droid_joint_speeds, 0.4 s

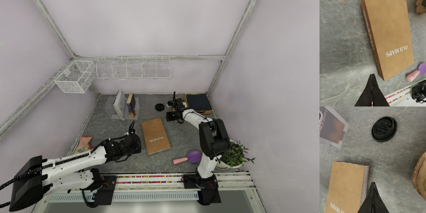R joints 16 106 71 -24 -21 5, 413 -124 78, 35 47 -81, 35 -87 -35, 0. L joints -55 72 39 -26 -9 -58, 189 73 79, 41 -32 -86, 1 -94 35, 0. Camera -50 -64 793, 63 0 -78, -1 -100 -1

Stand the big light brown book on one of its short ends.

[-0.01, -0.47, -0.56, 0.06, -0.04, -0.06, 1.00, -0.52, 0.12, -0.08, 0.15, -0.64, -0.51, 1.00]
